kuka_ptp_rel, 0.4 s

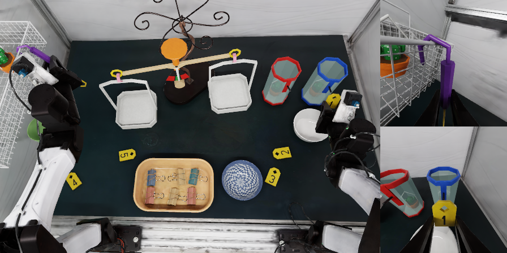R joints -12 80 24 38 -5 -1, 386 -375 138, 95 -12 -30, -12 -99 -1, 35. L joints 7 75 50 26 -18 -16, 425 409 329, 91 41 1, 39 -87 28, 16. Camera 9 0 876, 39 7 -92, 2 -100 -7

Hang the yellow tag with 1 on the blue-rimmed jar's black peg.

R: PTP_REL {A1 0.32, A2 3.19, A3 1.49, A4 1.76, A5 0.31, A6 0.09}
R: GRIP(27.9)
L: PTP_REL {A1 0.13, A2 0.83, A3 -1.05, A4 -4.06, A5 0.07, A6 -0.08}
L: GRIP(30.2)
